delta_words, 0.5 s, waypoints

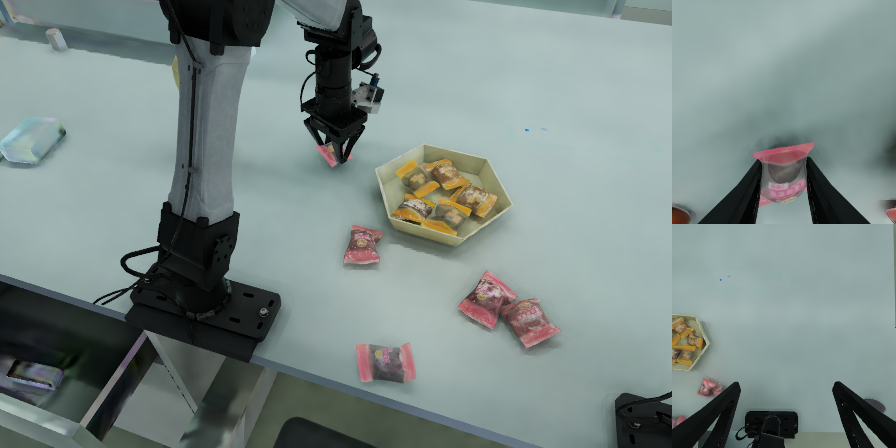R 533 244 401, 14 89 43, 95 0 -30, 95. L -7 530 669, 0 100 -1, 70 0 -71, 43. Camera 551, -1 73 68, 100 1 0

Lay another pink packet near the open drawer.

R right 0 open 1 L up 29 near 1 tipaway 0 open 1
